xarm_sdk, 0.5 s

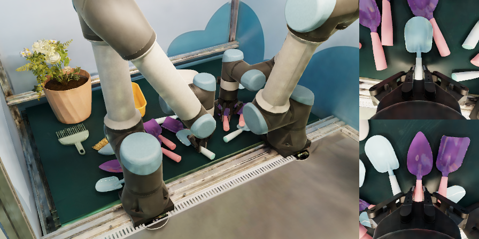R 227 -177 30, 0 1 -100, -52 -85 -1, 19. L 123 15 26, 0 0 -100, 18 -98 0, 20. Camera -633 538 830, 70 -40 -59, -49 -87 0
right.set_servo_cartesian([227.5, -176.6, 30.1, -179.6, 0.0, -31.5])
right.set_gripper_position(193)
left.set_servo_cartesian([123.0, 15.2, 25.9, 179.8, -0.1, 10.4])
left.set_gripper_position(199)

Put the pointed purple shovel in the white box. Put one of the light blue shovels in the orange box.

right.set_servo_cartesian([231.7, -174.5, 59.6, -179.7, 0.1, -31.5])
right.set_gripper_position(1)
left.set_servo_cartesian([128.3, 17.9, 55.6, 179.8, -0.1, 10.3])
left.set_gripper_position(2)
